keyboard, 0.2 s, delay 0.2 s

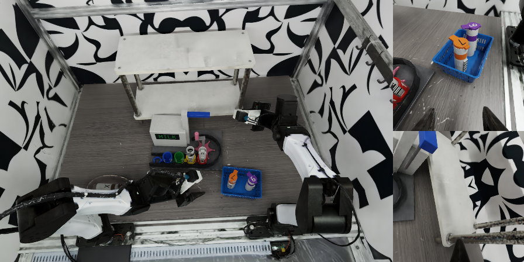R 158 710 528, -64 41 65, 20 -73 65, 0. L -9 827 277, 84 45 30, 33 0 -94, 55. Camera 933, -2 85 53, 100 2 0

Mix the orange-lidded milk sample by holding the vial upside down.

R> d1 f2 L> d16 f21 w7 k1 j2
